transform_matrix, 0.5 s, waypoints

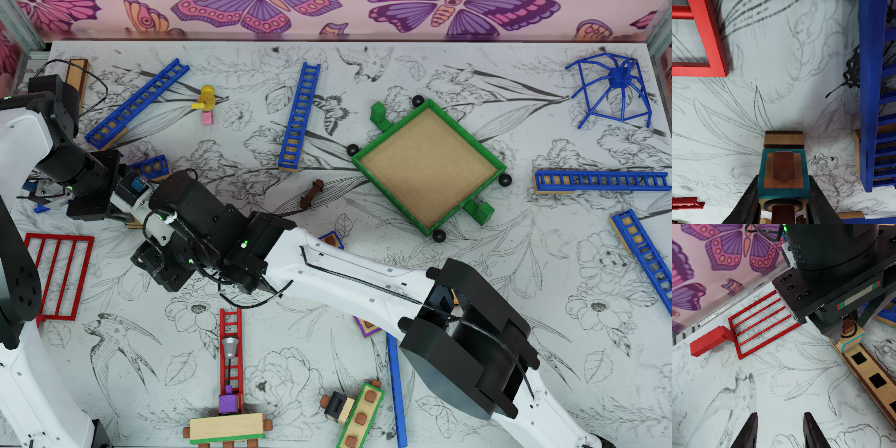R 290 262 117, 17 77 -62, 84 -44 -32, 31. L 389 324 46, -1 -26 -97, 100 -4 0, 31. Camera 3 2 866, 40 0 -92, 0 -100 0
right matrix: 0.520 0.838 0.167 0.290 0.462 -0.440 0.770 0.262 0.719 -0.323 -0.616 0.117; gripper: 0.031
left matrix: 0.040 0.999 -0.010 0.389 0.966 -0.041 -0.256 0.324 -0.256 0.001 -0.967 0.046; gripper: 0.031

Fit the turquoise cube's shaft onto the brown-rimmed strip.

right matrix: 0.521 0.837 0.167 0.290 0.460 -0.440 0.771 0.262 0.719 -0.324 -0.614 0.117; gripper: 0.032
left gripper: 0.055
